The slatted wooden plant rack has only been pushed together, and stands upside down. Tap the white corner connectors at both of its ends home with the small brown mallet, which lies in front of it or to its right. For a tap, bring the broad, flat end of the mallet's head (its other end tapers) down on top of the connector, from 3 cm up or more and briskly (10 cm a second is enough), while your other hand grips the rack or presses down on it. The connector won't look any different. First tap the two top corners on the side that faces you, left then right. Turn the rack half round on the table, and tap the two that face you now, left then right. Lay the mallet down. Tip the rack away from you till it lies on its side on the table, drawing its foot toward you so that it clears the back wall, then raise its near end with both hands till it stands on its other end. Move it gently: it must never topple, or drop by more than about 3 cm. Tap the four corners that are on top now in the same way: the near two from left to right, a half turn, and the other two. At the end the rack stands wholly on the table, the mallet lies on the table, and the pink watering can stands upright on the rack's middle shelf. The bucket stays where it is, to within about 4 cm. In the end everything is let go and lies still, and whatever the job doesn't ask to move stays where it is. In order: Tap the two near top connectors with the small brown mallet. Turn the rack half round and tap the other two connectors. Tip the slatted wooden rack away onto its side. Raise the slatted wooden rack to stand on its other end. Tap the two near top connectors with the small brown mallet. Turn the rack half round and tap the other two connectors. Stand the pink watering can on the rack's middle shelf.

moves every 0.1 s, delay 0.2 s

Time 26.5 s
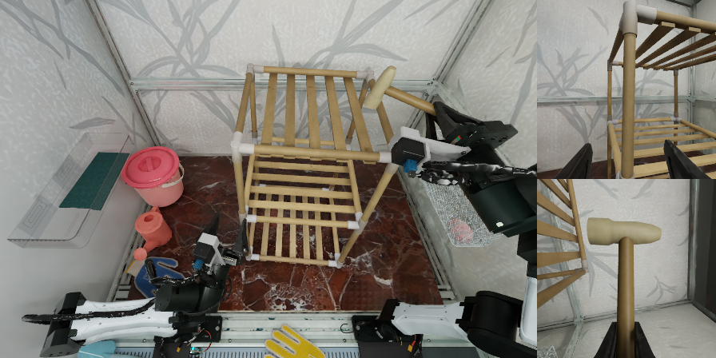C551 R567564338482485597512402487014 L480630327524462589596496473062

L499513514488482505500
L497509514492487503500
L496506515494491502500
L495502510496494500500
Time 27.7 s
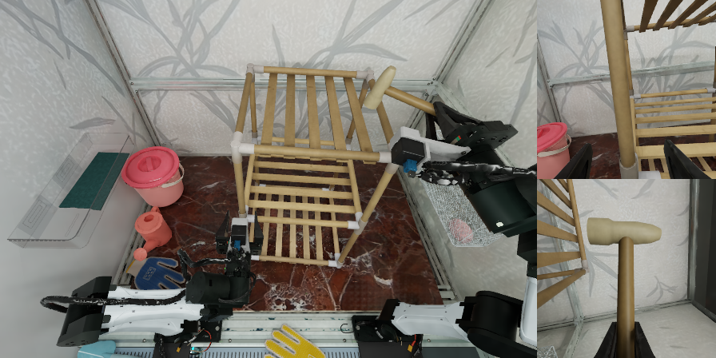C551 R567564338482485597512402487014 L483636334502481598600507499062

L498496528500488496500
L499497521501493497500
L496494516501495495500
L498495510501498497500
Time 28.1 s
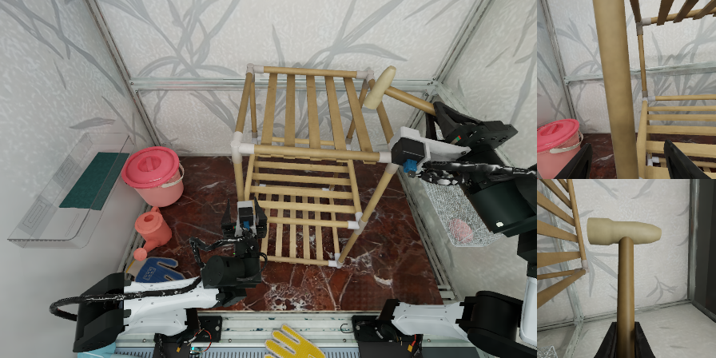C551 R567564338482485597512402487014 L483636344486482597599506515062

L502498507
L504500504501501501460
L504500502501502501460
L504499501501502501460
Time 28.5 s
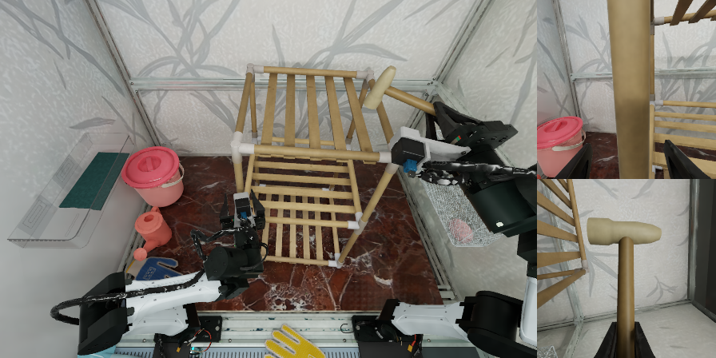C551 R567564338482485597512402487014 L481635347481483597598502520043

L504498501502502500477
L502498500502502500485
L502497500502502500484
L502497500501502500484
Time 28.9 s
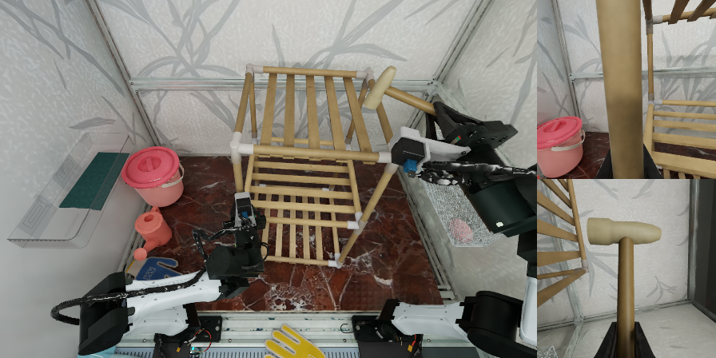C551 R567564338482485597512402487014 L481635348481483597598503519016

L497498501501504500490
L492498501501506500490
L484498502501510500490
L476499503501513499490
L470499506501516499490
L469500508501519499490
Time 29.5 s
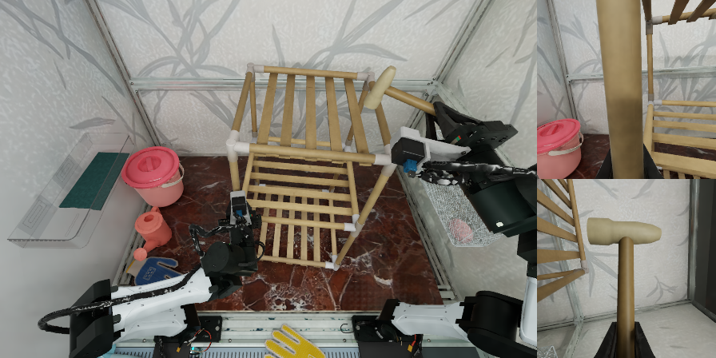C551 R567564338482485597512402487014 L478635349486483597599503515016

L473500511500521499490
L479500512500523499490
L486500513500524499490
L492500513500524499490
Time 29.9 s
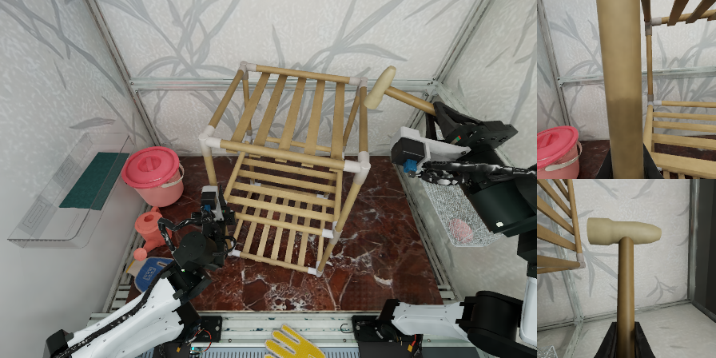C551 R567564338482485597512402487014 L464635353499482598600503502016

L496498515500525498490
L497495516501525498490
L499496523501528498490
L501495528501530498490
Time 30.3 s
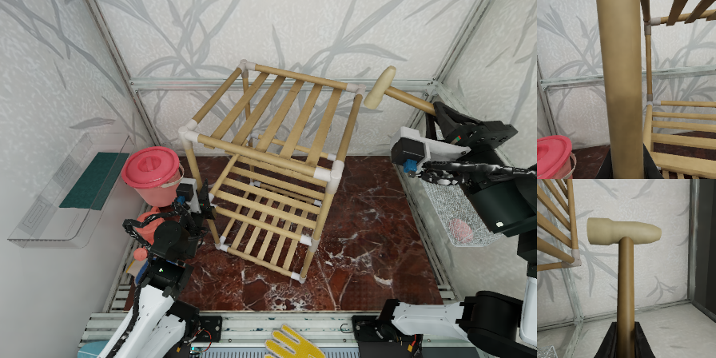C551 R567564338482485597512402487014 L454635360516482597599503485016

L505495533501532498490
L509495534501533498490
L514495522502527497490
L518495520502527497490
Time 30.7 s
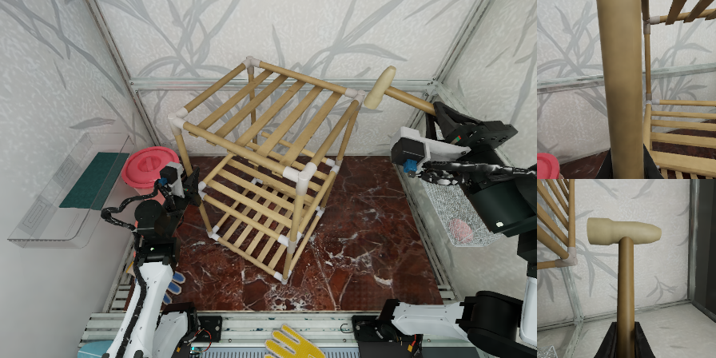C551 R567564338482485597512402487014 L448635371532483593595503468016

L519498522500527498490
L517498519500524498490
L518498522499524498490
L519499524499524498490
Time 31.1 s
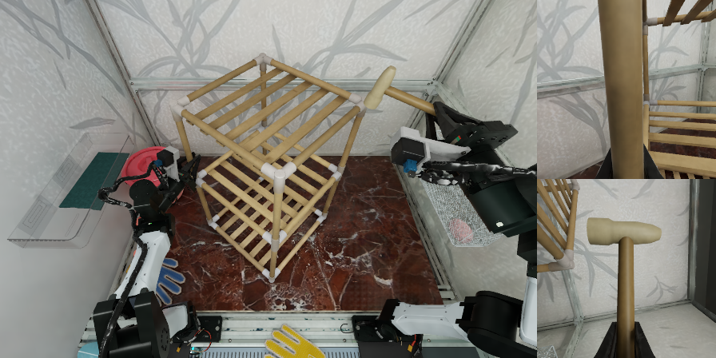C551 R567564338482485597512402487014 L448635383550482585586502450016

L518498519499520498490
R487500501500497500490 L519499521499520498490
R474501502499495500490 L521499523498521499490
R477500501500495500490 L519499519498518499490
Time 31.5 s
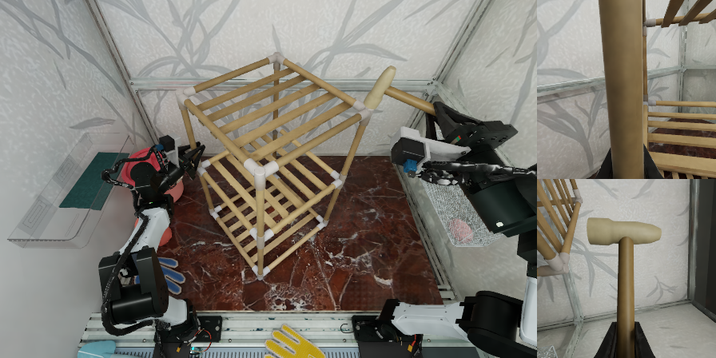C551 R567564337482485597512402487014 L450635393564482575576502436016

R469500503500495500490 L522500517498517499490
R464499503500495501490 L525500514498516498490
R459497501501494502490 L527500519498518498490
R457497501501495503490 L531500520498519499490
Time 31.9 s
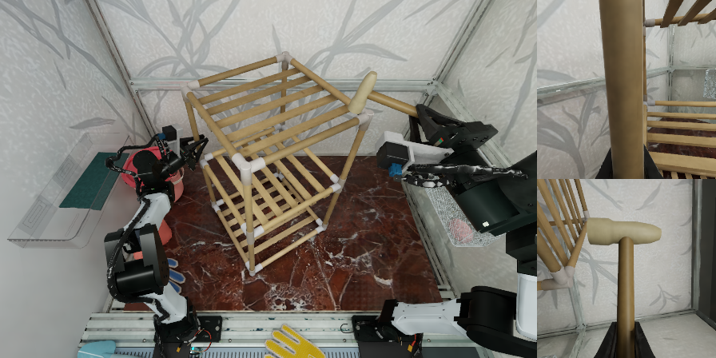C551 R558565338475488596512401490014 L452635402574482565567502425016

R458497500501496503490 L532500519498518499490
R458497499501496503490 L532500518498518499490
R461496497502496504490 L535500516498518499490
R462494496502497506490 L537500515498518499490
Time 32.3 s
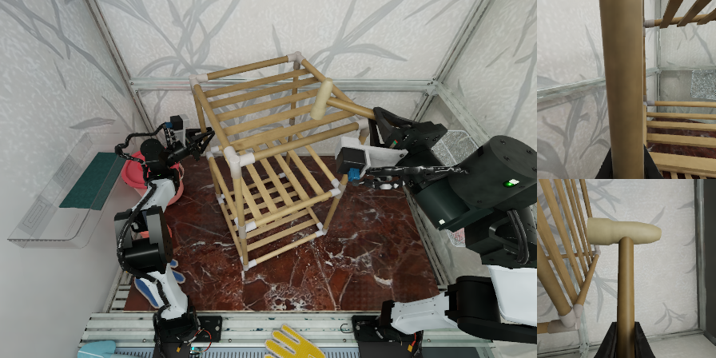C551 R542568339468490594510401493014 L456635410581482555557502418016

R463493496502497506490 L537501514498517499490
R460495497502497505490 L539501512498517499490
R459496497502497505490 L540501510498517499490
R462495495503497506490 L540501509498516499490
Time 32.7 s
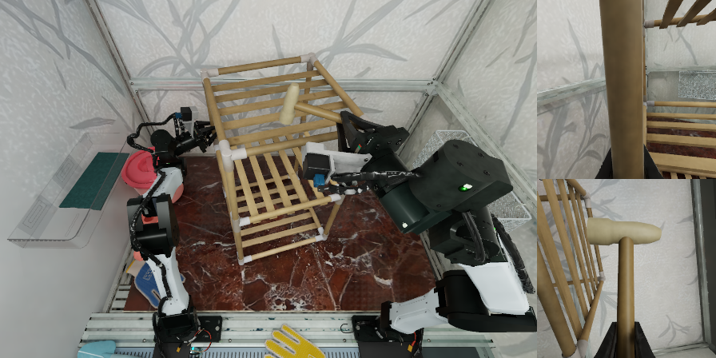C551 R528569338464489593512401493014 L463635417588481544545502411016

R477491495503498507490 L532501503497512500490
R482490496503498507490 L530501500498511500490
R484490497502499506490 L529501499498511500490
R480493497502498504490 L531501500498511500490
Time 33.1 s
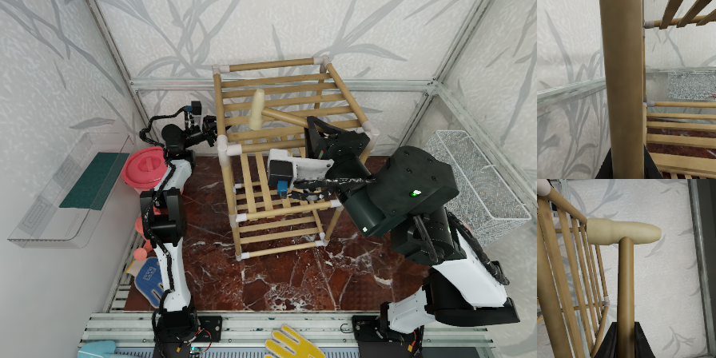C551 R517570337461488591515401493014 L470635421592481534534501406016

R478495497502498503490 L531501499498511500490
R485496497 L526501497498508500490
R490495496502499503490 L525501496498508500490
R494494496502499503490 L525501496498508500490
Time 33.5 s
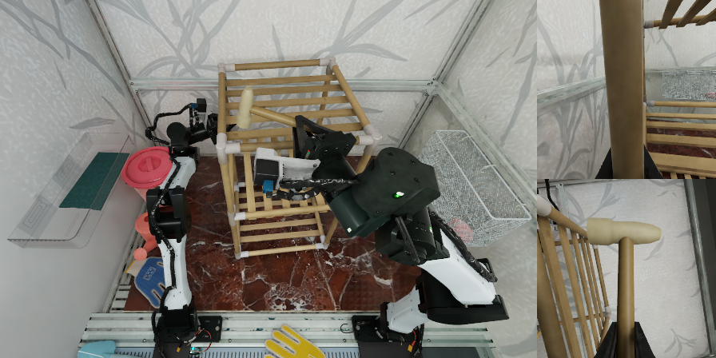C551 R511571337460487591517402493014 L474635423594481528528501404016

R493495496501499503490 L526501496498508500490
R490499497 L527501496498508500490
R488501498 L527501496498508499490
R488501498501498502490 L527501496498508499490
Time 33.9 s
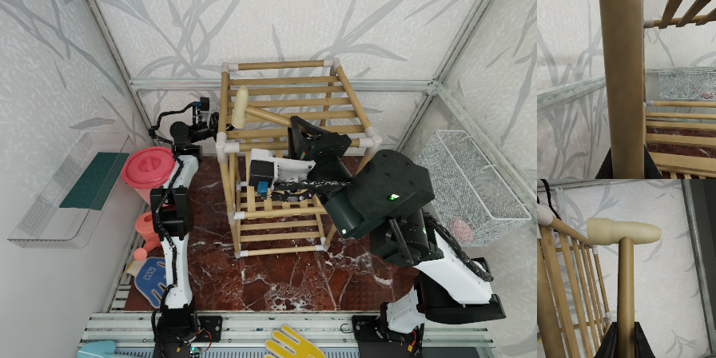C551 R509570336460486591518402493014 L476635424595481525525501403016

R491500498 L525501495498507499490
R493499497 L521501495498505500490
R495497497 L518501495498504500490
R497495497501499503490 L517501496498504499490
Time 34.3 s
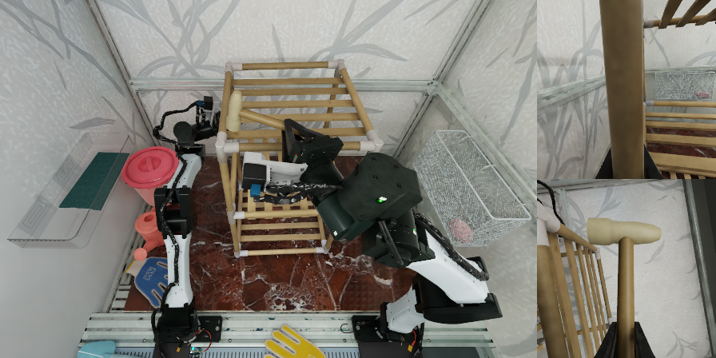C551 R507572337460486591518402493014 L479635424596481521522501402016

R497496497 L517501496498504499490
R497496497 L517501496498504499490
R497497498 L516501496498504500490
R498499499 L513501497498503500490
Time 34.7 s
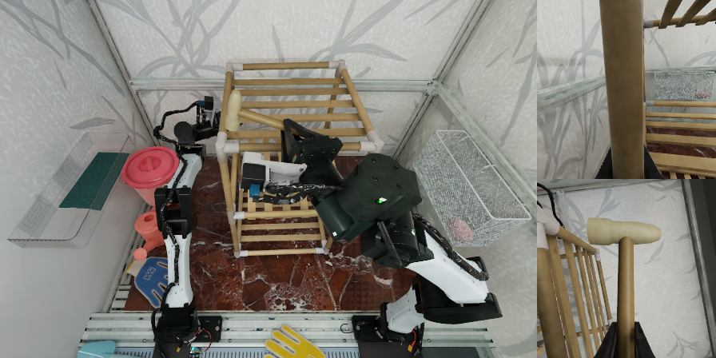C551 R507571336459485590520402493014 L480635424596481520521501402016

R498500500 L507501499
R498501500
R498502500 L496501503
R498501500 L495501503
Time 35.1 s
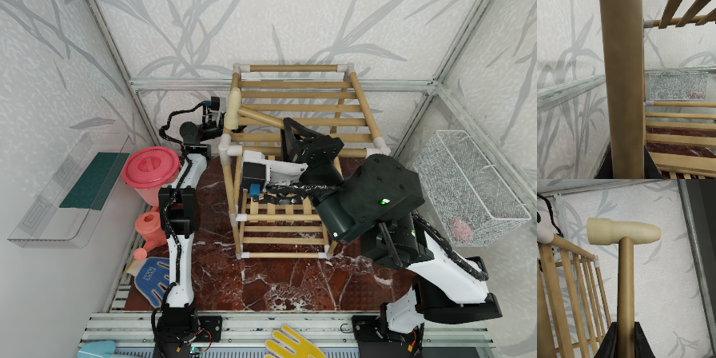C551 R507570336459484590521403492014 L484635422597481516517501401016

L495501503
L495501503
L495501503
R502499500 L496501503
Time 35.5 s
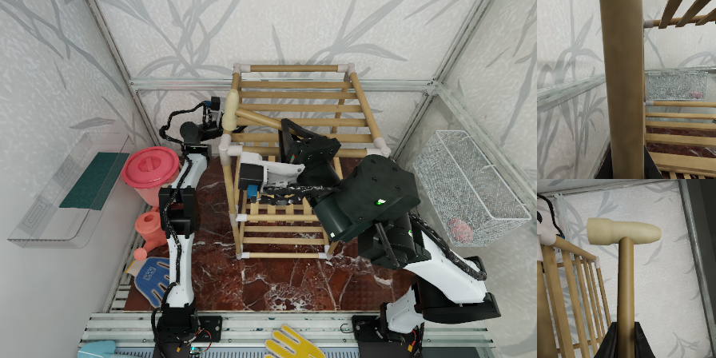C551 R506571336459484590520402492014 L485635422597481516517501401016

R502499500 L496501503
R502499500 L496501502
R502498500 L496501502
R502499500 L497501502
R502499500 L499501502
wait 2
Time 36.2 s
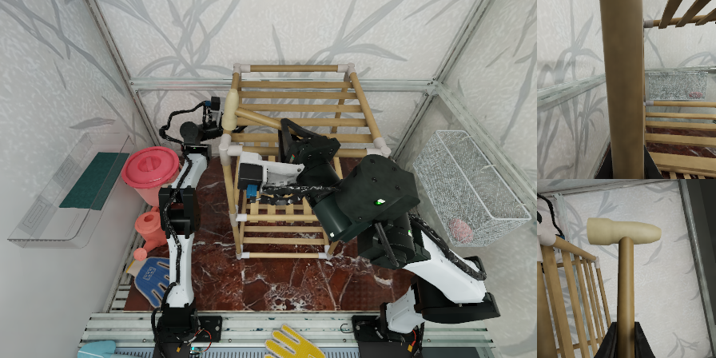C551 R506571336459484590520402492014 L485635422597481516517501401016

R493501501501499501490
R484503502501499503490
R484503502501499503490
R484504502
R488505501
R492503501
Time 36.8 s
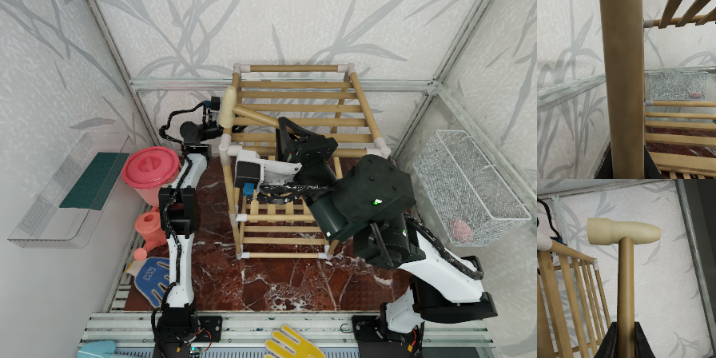C551 R504570336460483590523403492014 L485635422597482516517501401016

R490536501496499479490
R486570502492499458490
R487573502492499457490
R492560500493499465490
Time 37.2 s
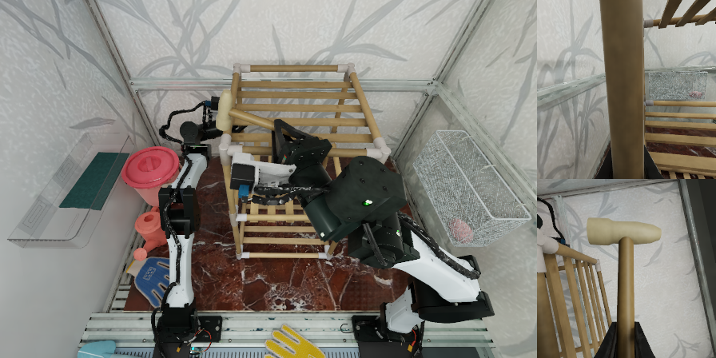C551 R502574336459486590516402493014 L485635422597482516517501401016

R499499499501499502490
R503457498506499527490
R516459496506501526490
R532462494505504522490
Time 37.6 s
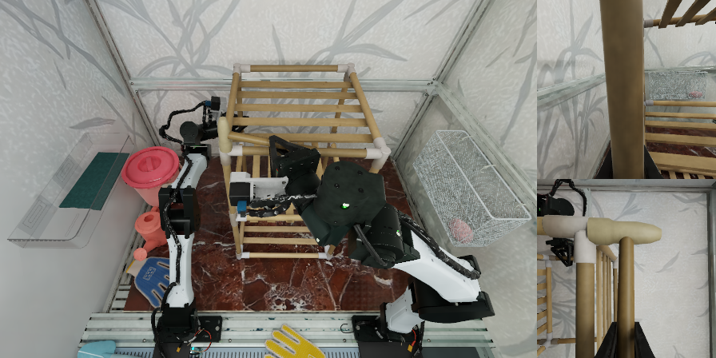C551 R501581337457495590503400496014 L485635422597482516517501401016

R553476491502508513490
R571482489500511508490
R583484489499513507490
R586487490499515506490
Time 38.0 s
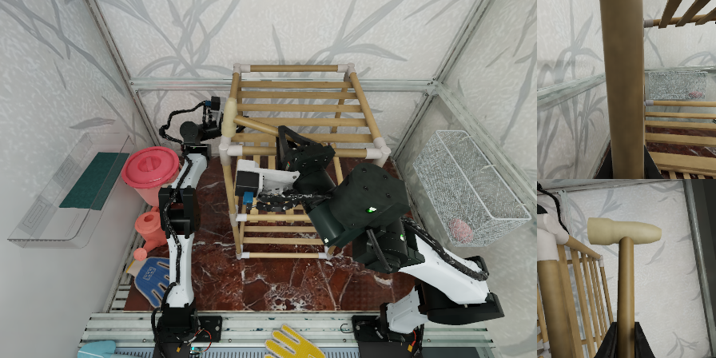C551 R507574335461485591518402492014 L485635422597482516517501401016

R583493491498515505490
R576499492497515503490
R572503493496514502490
R571504493495513501490
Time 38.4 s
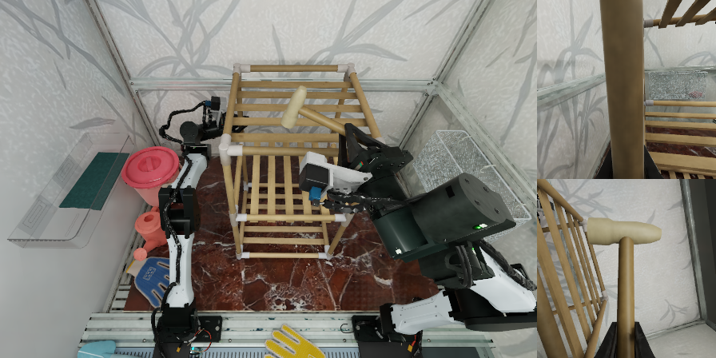C551 R534569330475483595524404490014 L485635422597482516517501401016

R572505494494512501490
R573506495494511501490
R567507496493509501490
R558508497493507500490
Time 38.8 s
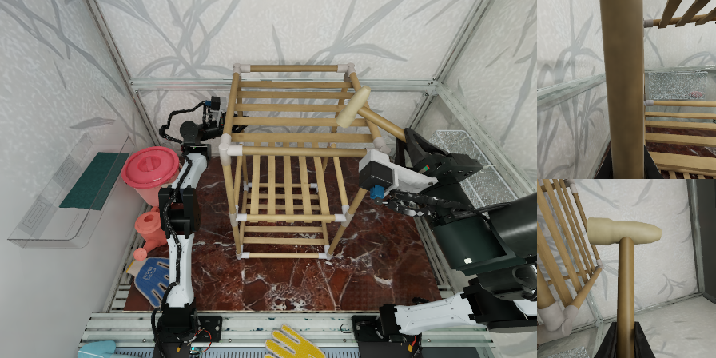C551 R557569327486487598527404491014 L485635422597482516517501401016

R548507499494505500490
R535508500495504498490
R519506500497502496490
R509504500498501496490
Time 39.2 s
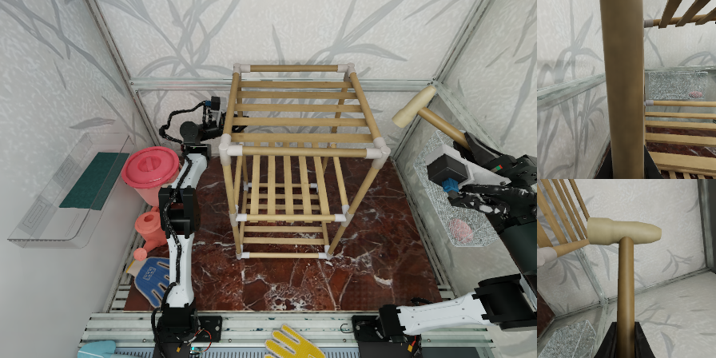C551 R578570326494493600534406495014 L485635422597482516517501401016

R502503500499500495490
R499502500500500495490
R498502500501499495490
R497501500501499495490
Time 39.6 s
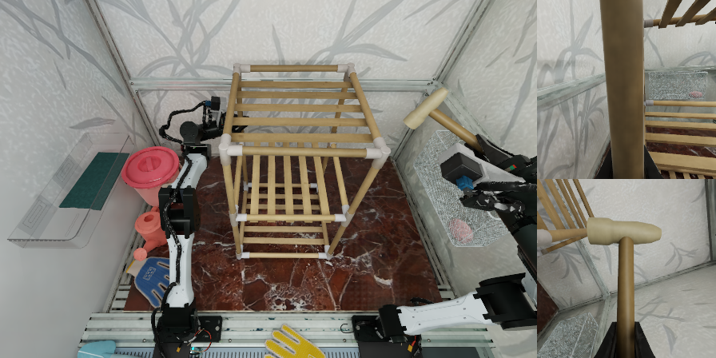C551 R582571326496495600535406497014 L485635422597482516517501401016

R497501500501499496490
hold
hold
hold
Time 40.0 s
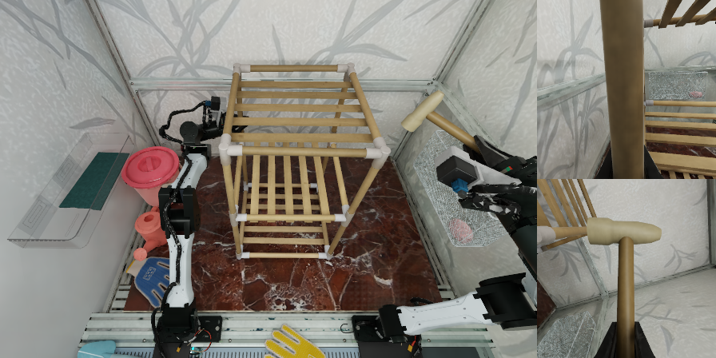C551 R582572326496496600530405497014 L485635422597482516517501401016

hold
hold
hold
hold
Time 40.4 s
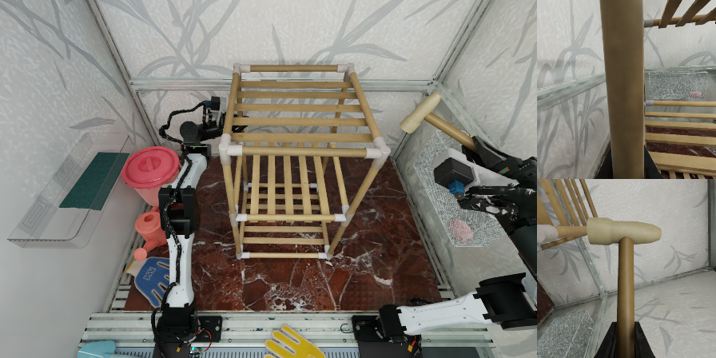C551 R582572326495496600529404497014 L485635422597482516517501401016

hold
hold
hold
hold
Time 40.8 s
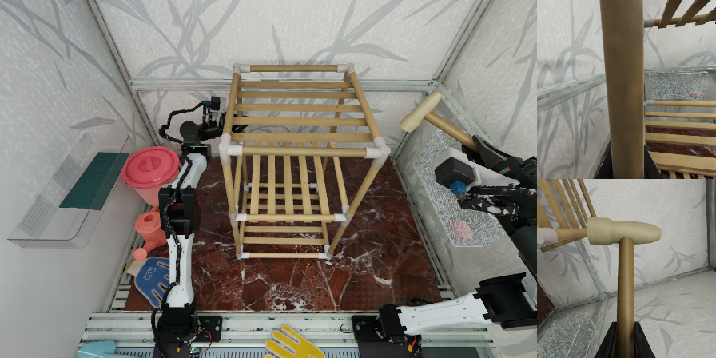C551 R581572326495495600530405497014 L484635422597482516517501401016

R499499501503501498490
R497497502506501496490
R494497504507500493490
R490497505508498491490
R487499505507496489490
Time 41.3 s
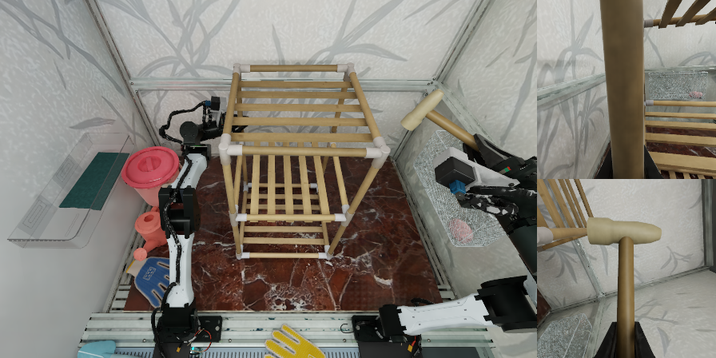C551 R582571326496492600529404493014 L484635422597482516517501401016

R481503505505492488490
R476506505502489487490
R477506504499488488490
R478508503497487490490
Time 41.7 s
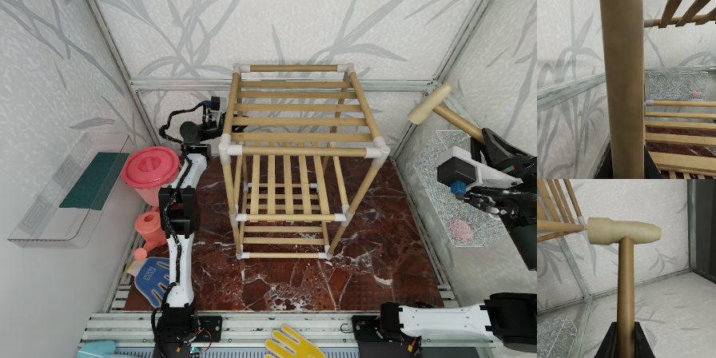C551 R584568327495484599523404485014 L484635422597482516517501401016

R480510503496489492490
R482512504496492494490
R484510504497495496490
R488507504498497497490
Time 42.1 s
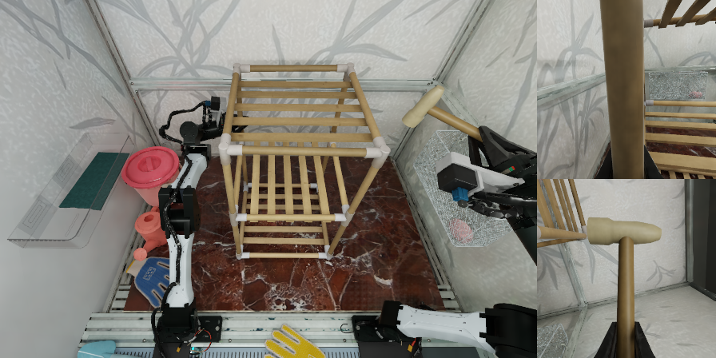C551 R581568327486484598517402486014 L484635422597482516517501401016

R492504504
R495504505
R497503505
R497502504
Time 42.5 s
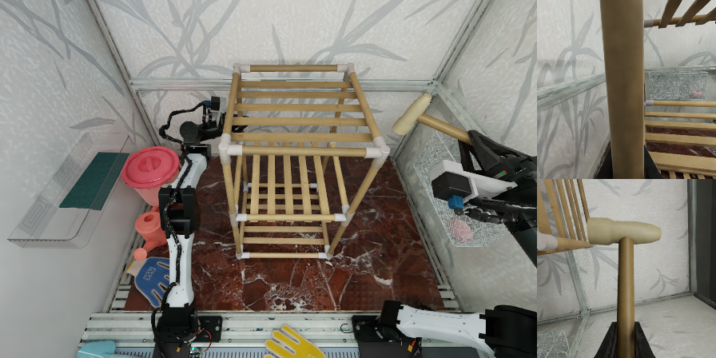C551 R578570327480486597515402489014 L484635422597482516517501401016

R498501502
hold
R504498500
R504497499
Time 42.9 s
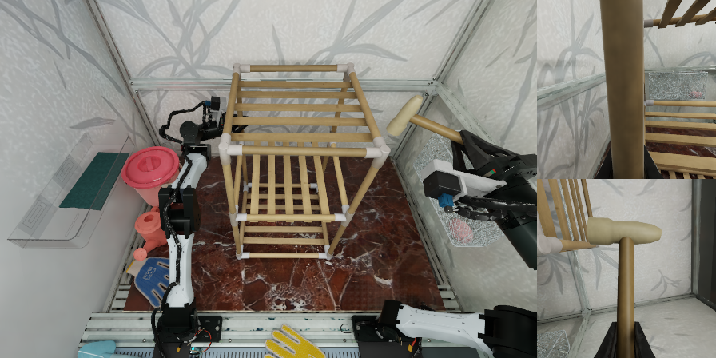C551 R577571328480487597513401490014 L484635422597482516517501401016

R504497499
R504497499
R503497499
R503497499
R502497499
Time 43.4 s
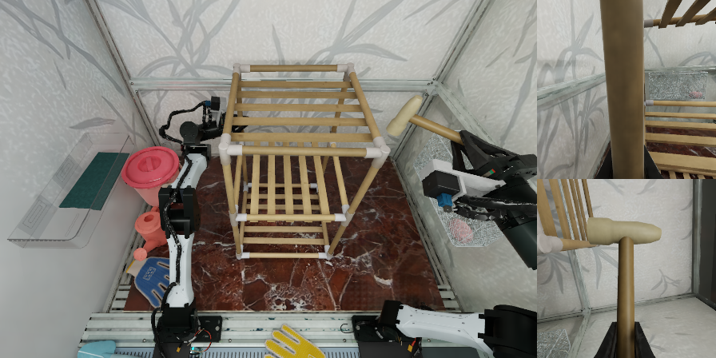C551 R577571328481487597513401490014 L484635422597482516517501401016

R502498499
R502498499
R502499499
hold
hold
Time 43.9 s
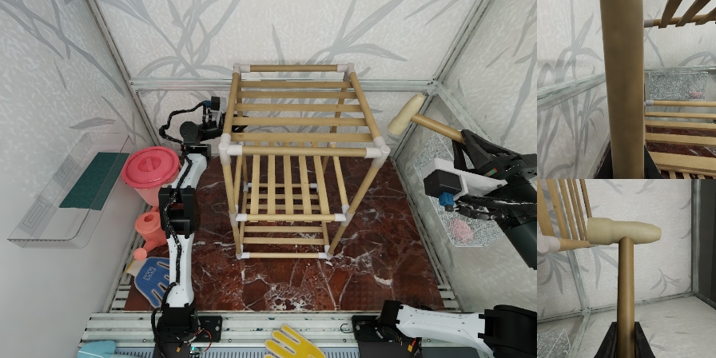C551 R578570328481487597514402489014 L484635422597482516517501401016

hold
R499500501500501500490
R499500503500502500490
R498534503490502482490
R496568504480502464490
R497571503479501463490
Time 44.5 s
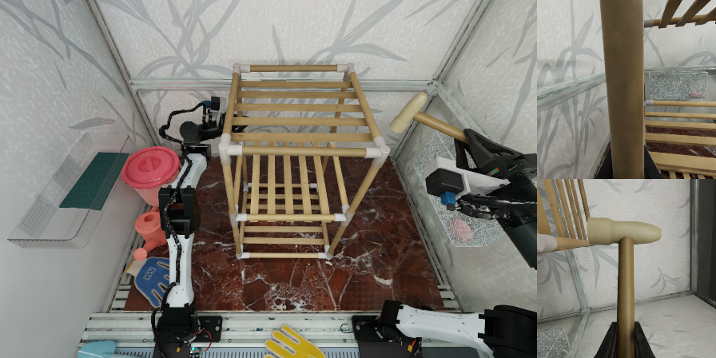C551 R578570328482487597514402489014 L484635422597482516517501401016

R499560501482501469490
R501497500501500502490
R501454500514500524490
R509460503512503525490
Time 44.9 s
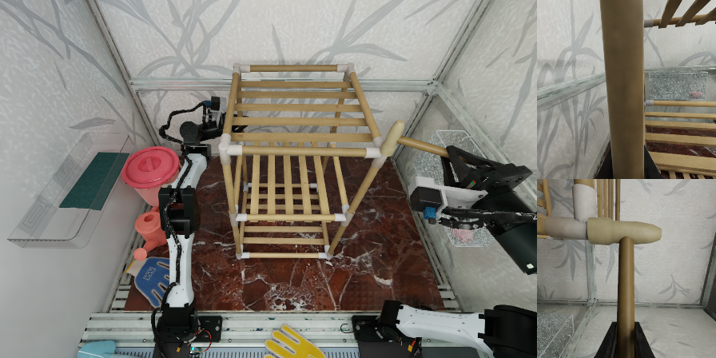C551 R578580329482500598497400500014 L484635422597482516517501401016

R517472506508505524490
R518505512499508520490
R508528516493506519490
R496547520490503520490
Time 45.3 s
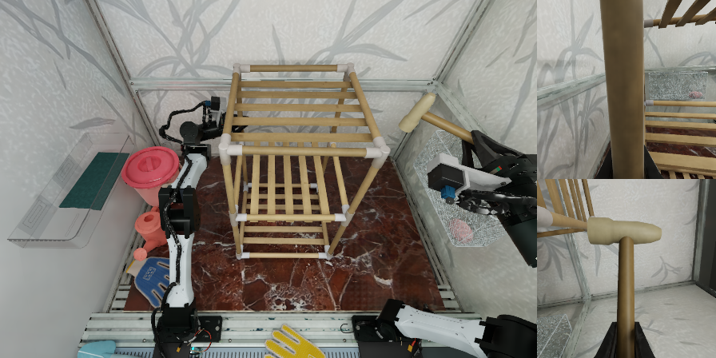C551 R585572330495488599514402489014 L484635422597482516517501401016

R500555522489507521490
R507560521489511523490
R511561518490512524490
R513562516490511525490
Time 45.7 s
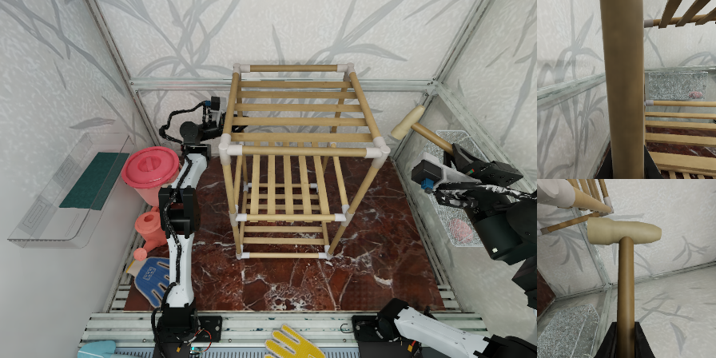C551 R586590337505502600529404501014 L484635422597482516517501401016

R512564516489509526490
R508564516489507527490
R503566516488504527490
R500567517489503528490
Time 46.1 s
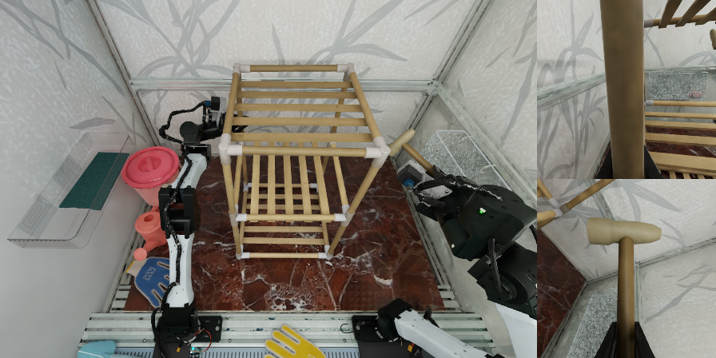C551 R592612343519519597548413508014 L484635422597482516517501401016

R500568518489504528490
R499568518490505527490
R498566518491506526490
R499566516493507526490
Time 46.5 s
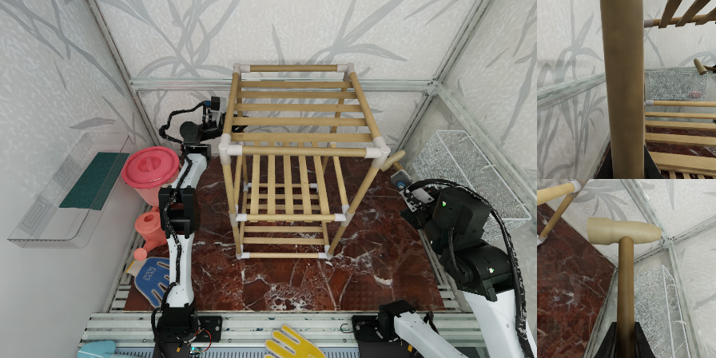C551 R595633347520535591565425515014 L484635422597482516517501401016

R500565516494507525490
R500565515495508525490
R499564515495508525490
R499564515495508525490
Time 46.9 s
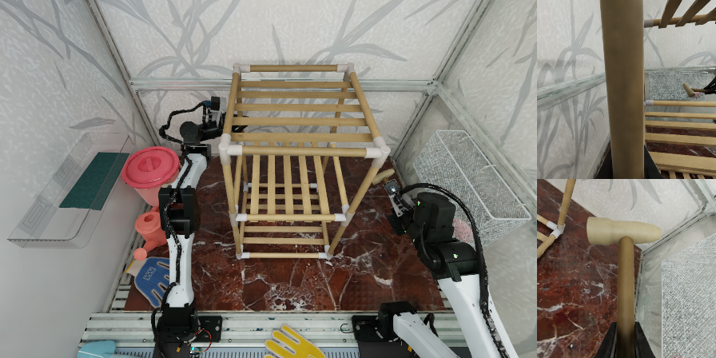C551 R596657352518551584581443517014 L484635422597482516517501401016

R499566515494508525490
R499566514494508526490
R498564514494508526490
R499562513494509526490
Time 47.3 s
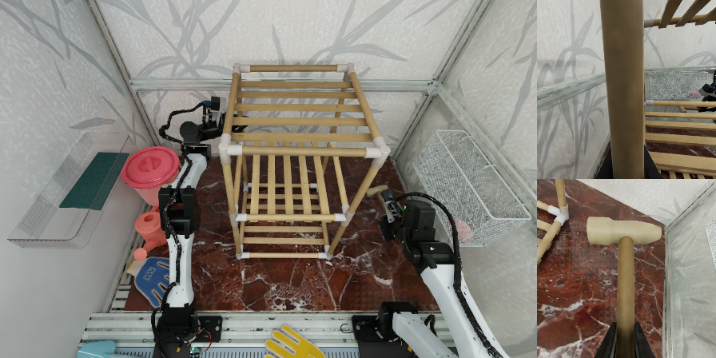C551 R598681355514563576592464513014 L484635422597482516517501401016

R498560512494509526490
R497554510495508523490
R497550507496507520490
R495541505499505515490
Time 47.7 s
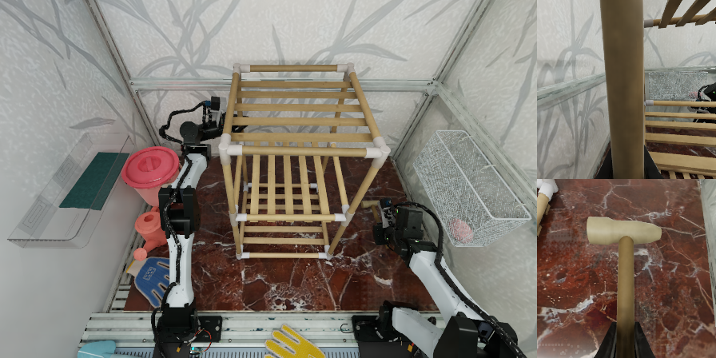C551 R600704357506575566599487505014 L484635422597482516517501401016

R495535503501504512490
R495520503502502508490
R496508504502501505490
R497499504503500503490
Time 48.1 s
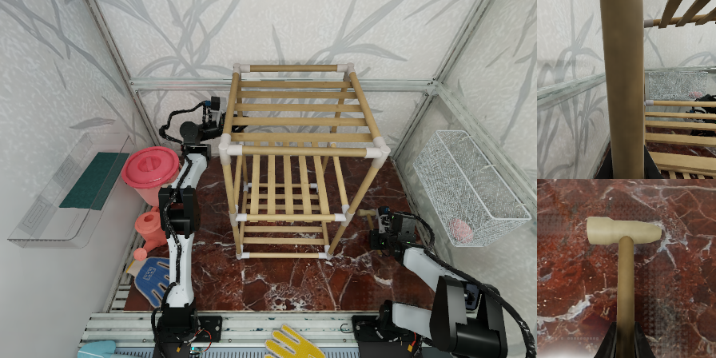C551 R600719357500578562600501499014 L484635422597482516517501401016

R497500501501500503490
R496503499499500503490
R496504497498500503490
R497504497498500503490
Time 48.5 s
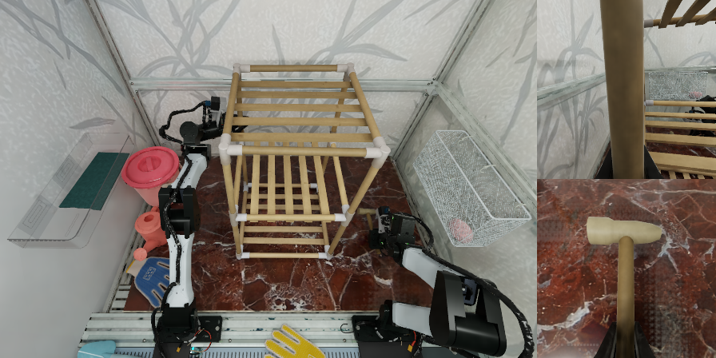C551 R600719359499576565600502499014 L484635422597482516517501401016

R498504497
R499504497
R499503497
R499502497
